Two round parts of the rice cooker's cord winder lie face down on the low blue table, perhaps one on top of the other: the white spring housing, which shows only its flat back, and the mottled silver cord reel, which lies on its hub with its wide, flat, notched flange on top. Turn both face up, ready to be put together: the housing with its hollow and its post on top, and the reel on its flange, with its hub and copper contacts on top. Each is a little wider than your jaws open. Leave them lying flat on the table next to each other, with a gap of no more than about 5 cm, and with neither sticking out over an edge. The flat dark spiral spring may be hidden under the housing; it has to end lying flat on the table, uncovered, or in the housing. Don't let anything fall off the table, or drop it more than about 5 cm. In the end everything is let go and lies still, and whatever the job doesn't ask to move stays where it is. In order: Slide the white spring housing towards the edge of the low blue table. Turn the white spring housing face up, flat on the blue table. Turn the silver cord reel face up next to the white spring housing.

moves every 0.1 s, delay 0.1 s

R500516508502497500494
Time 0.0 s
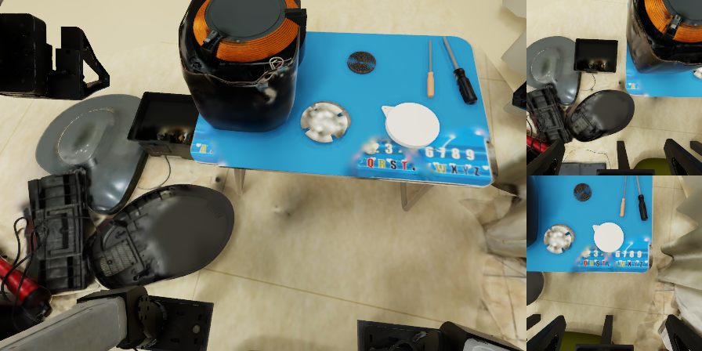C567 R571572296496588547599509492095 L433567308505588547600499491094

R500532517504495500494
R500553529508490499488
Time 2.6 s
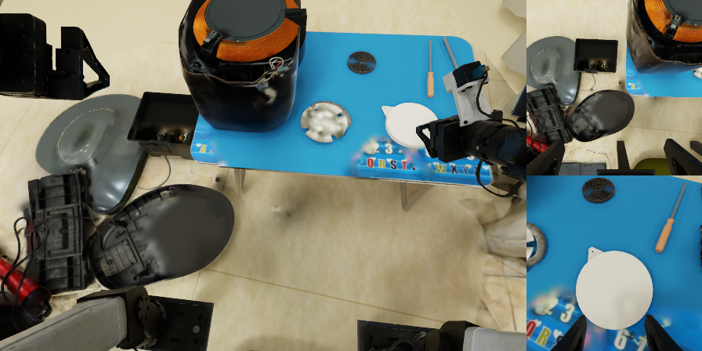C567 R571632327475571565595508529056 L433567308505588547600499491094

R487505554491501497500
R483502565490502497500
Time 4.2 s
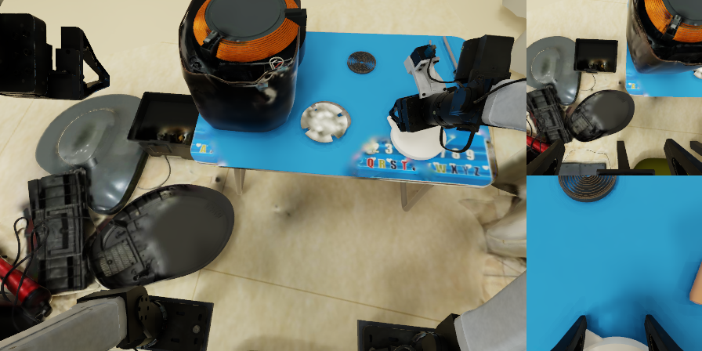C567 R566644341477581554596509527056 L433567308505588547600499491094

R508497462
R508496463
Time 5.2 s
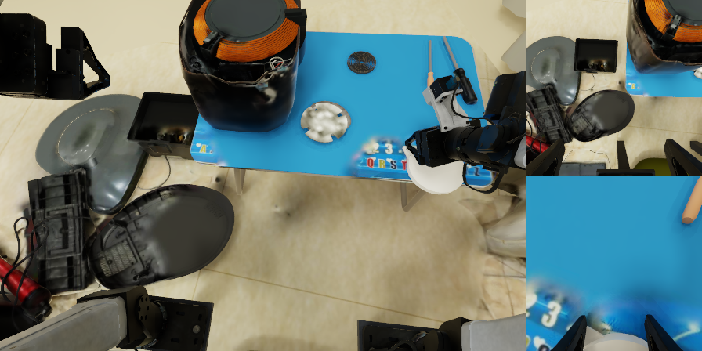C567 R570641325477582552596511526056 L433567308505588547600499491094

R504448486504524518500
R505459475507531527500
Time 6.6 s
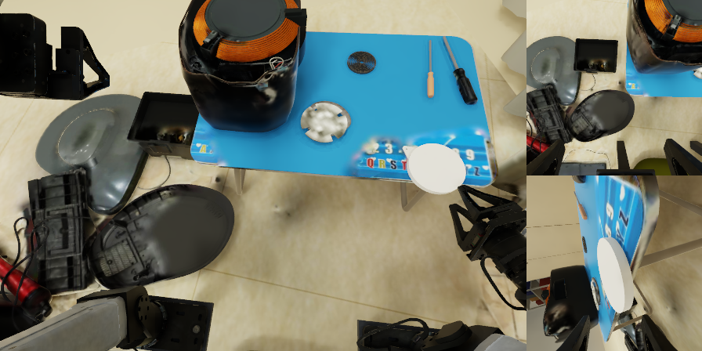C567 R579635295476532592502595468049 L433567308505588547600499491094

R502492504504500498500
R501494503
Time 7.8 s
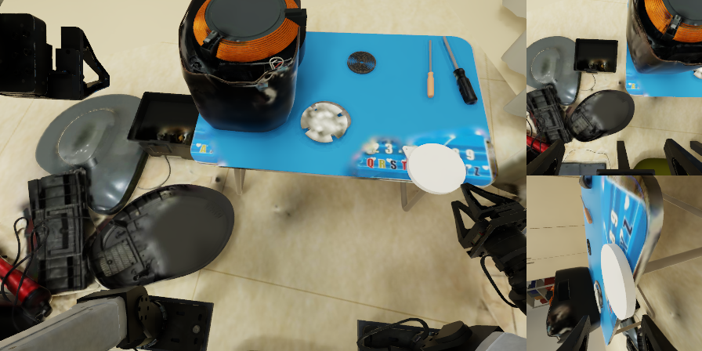C567 R579637296475529592500595470049 L433567308505588547600499491094

R500509518502500497500
R503502523502502495500
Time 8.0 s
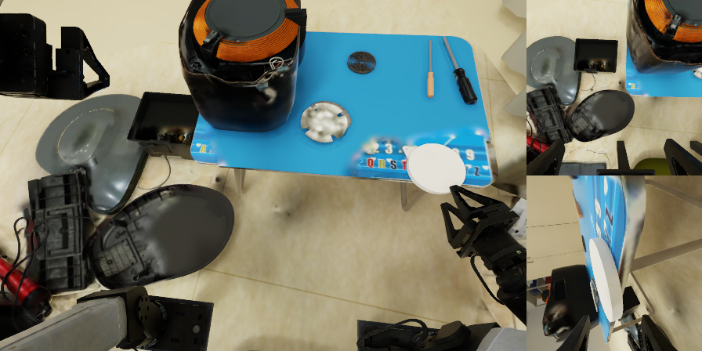C567 R577640298473529592500595470049 L433567308505588547600499491094

R504499524502502495500
R506498523501503496500
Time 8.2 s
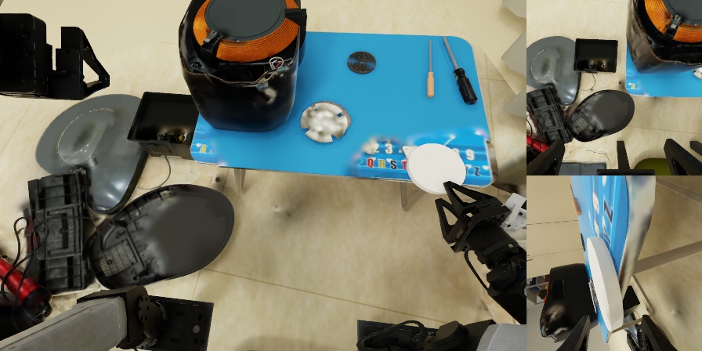C567 R576639301472528592502596471049 L433567308505588547600499491094

R509500516500504497500
R508502509499505498500
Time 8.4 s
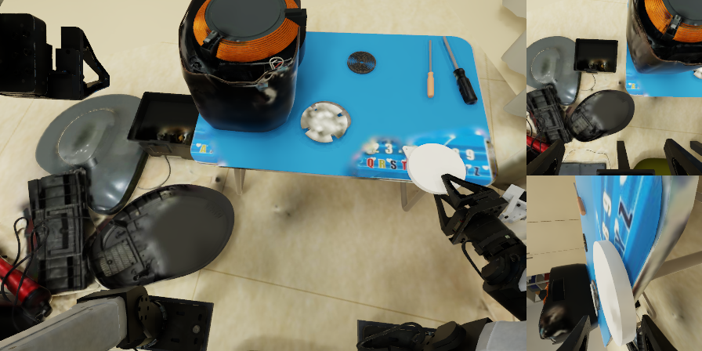C567 R576638304472527592503596472049 L433567308505588547600499491094

R507501505499504498488
R505499503499503499488
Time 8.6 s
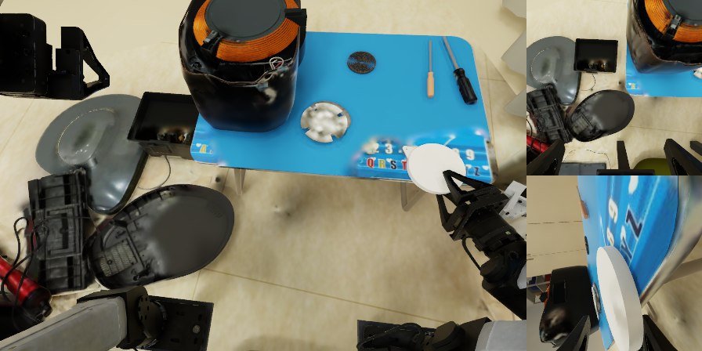C567 R577638305474527593503596473044 L433567308505588547600499491094

R504493503498502499480
R504488503499502499485
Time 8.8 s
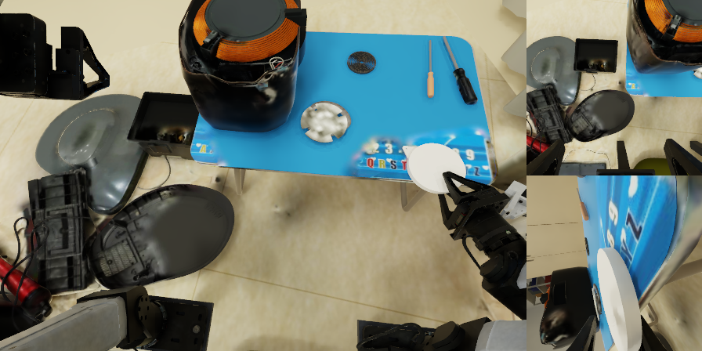C567 R577638305474528593502596472031 L433567308505588547600499491094

R503483503499502498478
R503483503499502498485
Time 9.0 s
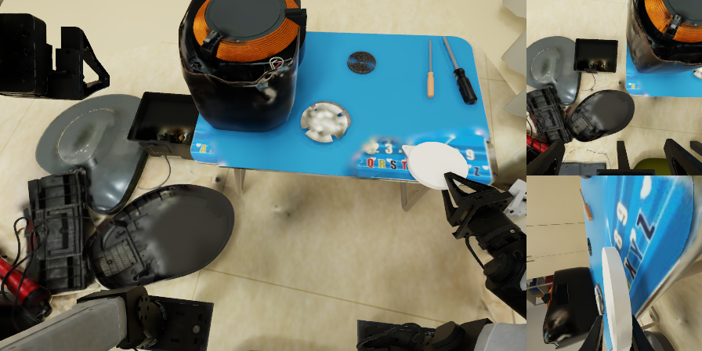C567 R577634305475526593504597474017 L433567308505588547600499491094

R501488502497502500483
R501492501496502501489
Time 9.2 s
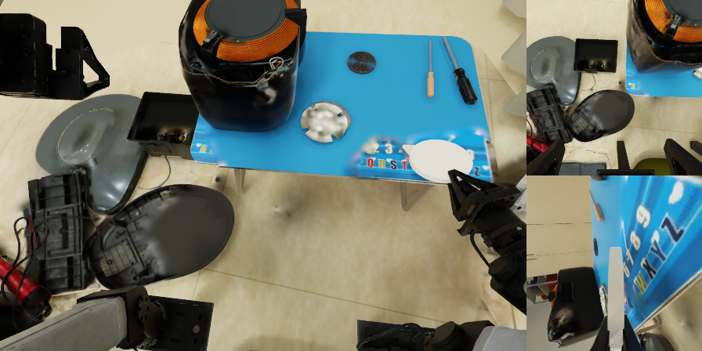C567 R577630305475525593505597475011 L433567308505588547600499491094

R502498501496502502490
R503502502496502501490
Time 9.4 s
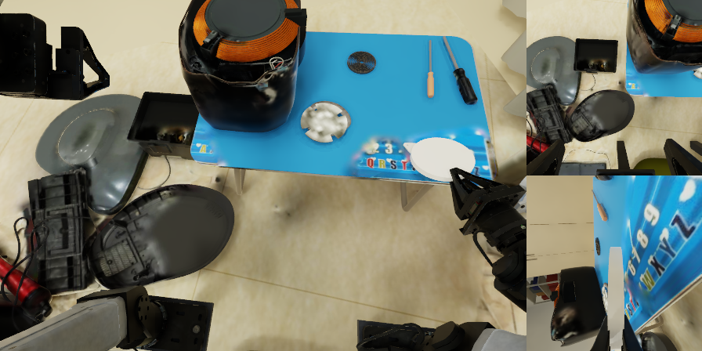C567 R577629305475526593504597474011 L433567308505588547600499491094

R504504502497502501490
R504502503
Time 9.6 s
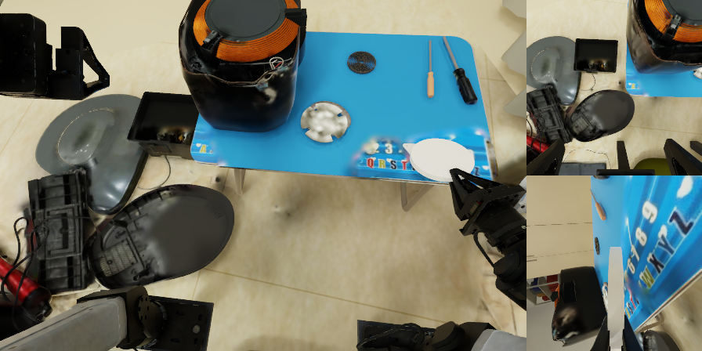C567 R576630305475527593503596473011 L433567308505588547600499491094

R505501504
R505501504
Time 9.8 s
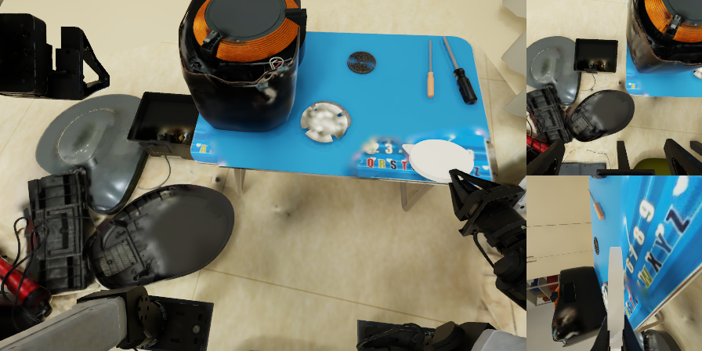C567 R577630305475527593502596472011 L433567308505588547600499491094

R504500503
R502501502
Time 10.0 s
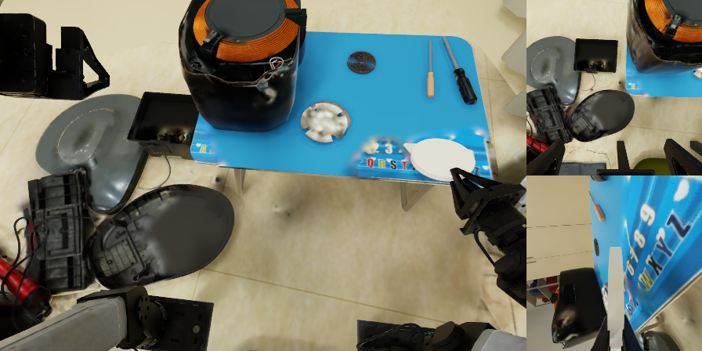C567 R577629306476528593503596472011 L433567308505588547600499491094

hold
hold
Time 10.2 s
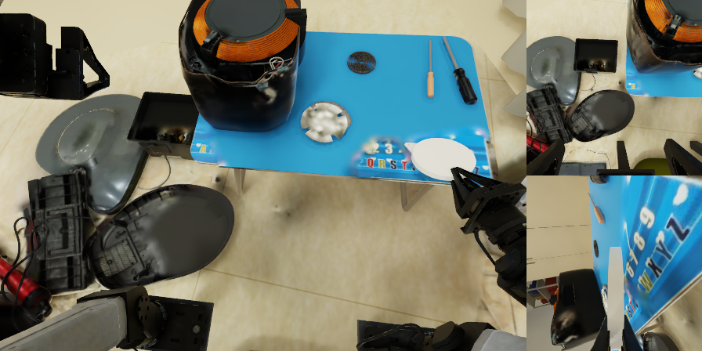C567 R578630306476528593503596472010 L433567308505588547600499491094

hold
hold
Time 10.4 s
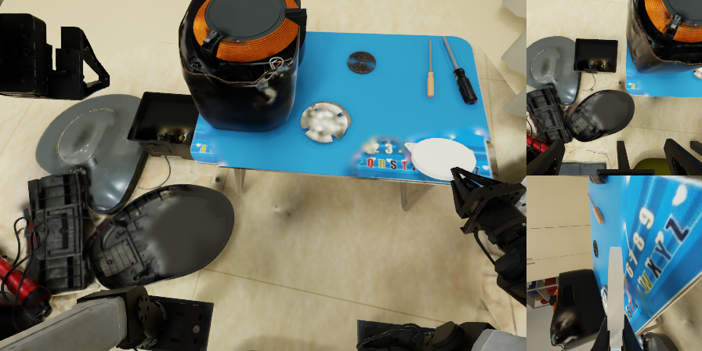C567 R578630306477528593503596472010 L433567308505588547600499491094

R498488502502497491490
R497476503504495483490
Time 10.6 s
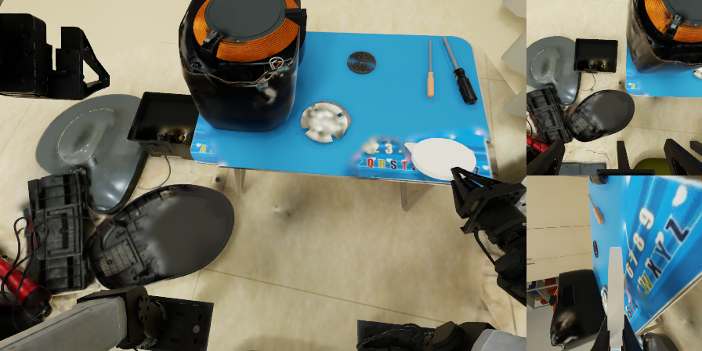C567 R578630306476529593503596471010 L433567308505588547600499491094

R495467507507491469490
R494466509509489458490
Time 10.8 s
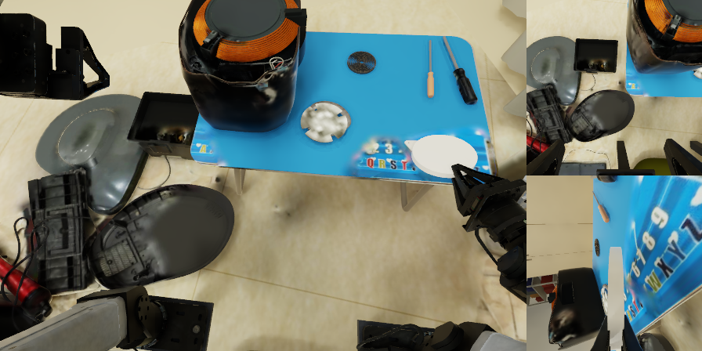C567 R577623307476527593517596477010 L433567308505588547600499491094

R491476510508487449490
R490483509507486443490
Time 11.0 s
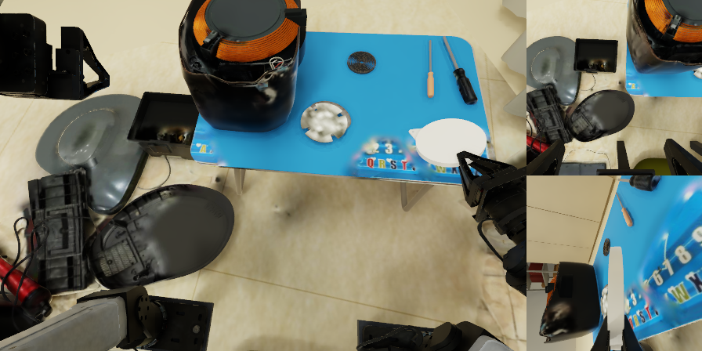C567 R574618309476527593539591484010 L433567308505588547600499491094

R492487511507486437490
R494487513508486434490
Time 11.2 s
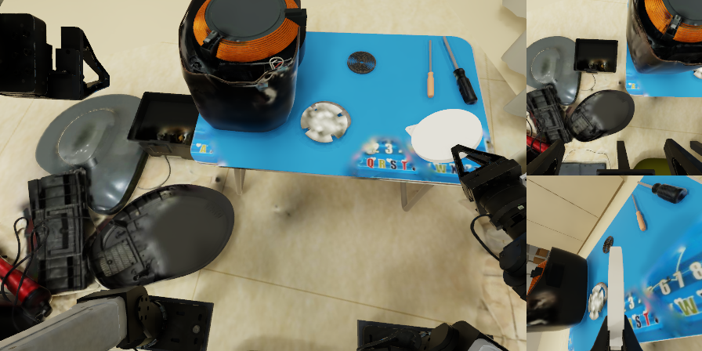C567 R570616311476529592564577493010 L433567308505588547600499491094

R496490514507485432490
R497491515507485431490
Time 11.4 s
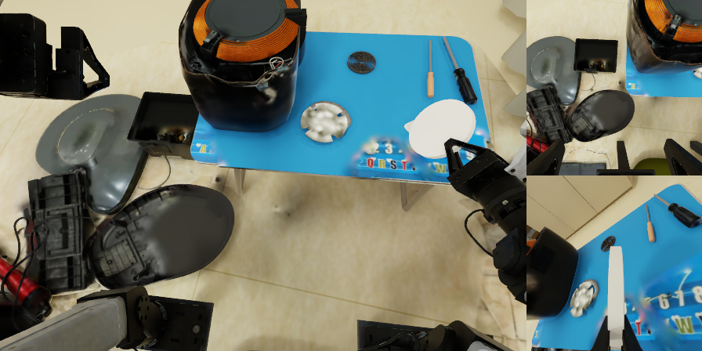C567 R568616313477533591584553502010 L433567308505588547600499491094

R499493515506485430490
R498495515505484429490
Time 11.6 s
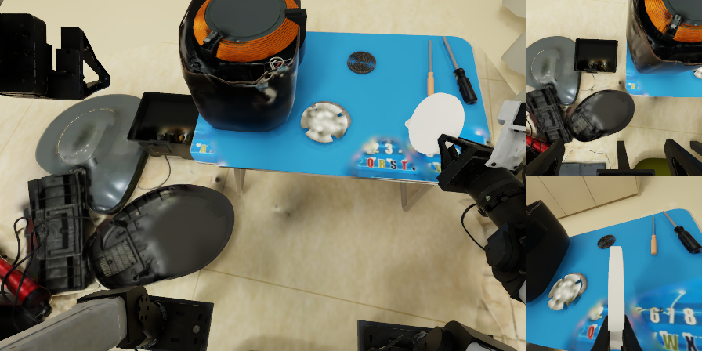C567 R565616315479537590596524513010 L433567308505588547600499491094

R499499515503483429490
R500502516501482429490
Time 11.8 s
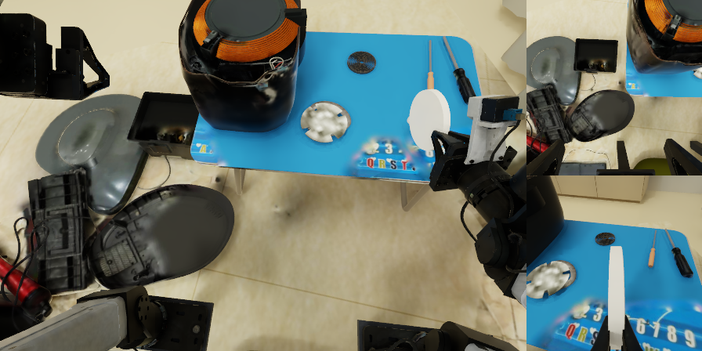C567 R564617317483541589597491523010 L433567308505588547600499491094

R501508516498481430490
R500512515496479431490
